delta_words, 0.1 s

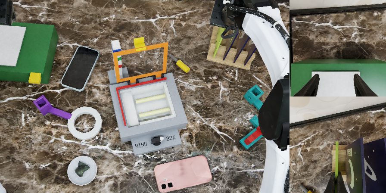R 263 708 561, 15 83 54, 97 -1 -25, 4. L -390 736 572, 3 89 45, 100 1 -7, 59. Camera 850, 3 92 40, 100 -4 0

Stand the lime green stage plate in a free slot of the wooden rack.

R right 1 down 3 away 1 tipaway 1 close 4 L right 0 tipaway 0 open 1
